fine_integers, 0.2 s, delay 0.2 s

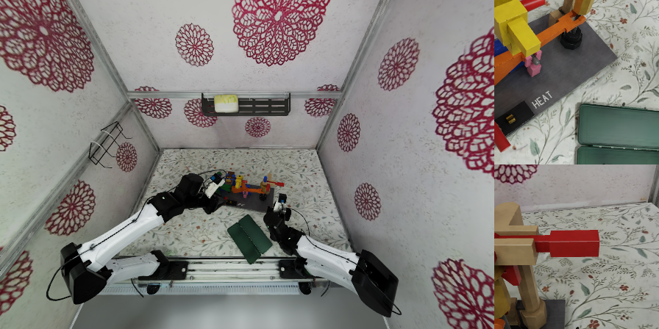R 263 -214 166, 96 -19 -20, -19 -98 -1, 0. L 231 46 226, 36 -65 -67, -76 -62 20, 28. Camera -118 -61 887, 64 -1 -77, -1 -100 0
26321,-21368,16580,23379,-2378,19071,0,23137,4579,22648,22893,-9631,8745,2806

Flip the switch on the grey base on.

26321,-21348,16607,23368,-2379,19081,0,23649,7548,18960,24264,-4624,10327,2762
